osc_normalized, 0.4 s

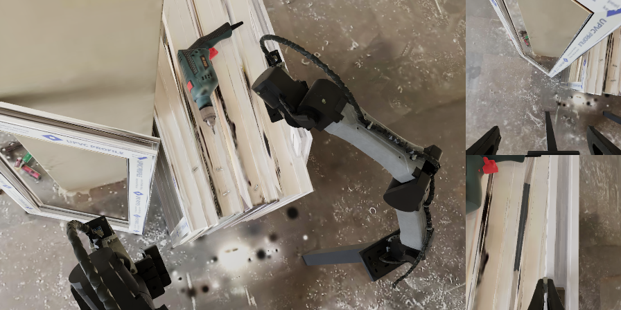R 478 -133 784, 49 -37 -79, -10 -92 37, 6. L 271 352 924, 47 0 -88, 0 -100 0, 88. Camera 242 326 1622, 16 -31 -94, -44 -87 22

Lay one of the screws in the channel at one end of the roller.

[0.005, -0.029, -0.038, -0.006, -0.017, -0.004, 1.00, 0.000, 0.000, 0.000, 0.000, 0.000, 0.000, -0.89]
